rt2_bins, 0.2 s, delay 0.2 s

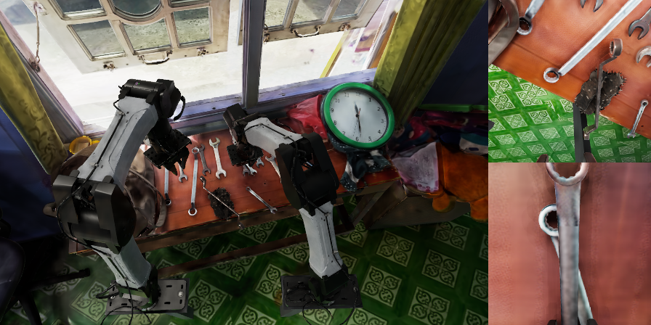R 407 -31 18, 18 5 -98, 29 -96 0, 20. L 285 146 187, -12 -13 -98, 71 -70 0, 23. Camera -99 -10 848, 52 -2 -86, -3 -100 1

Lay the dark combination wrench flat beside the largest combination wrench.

0 128 128 128 128 128 128 255 128 128 128 128 128 128 190
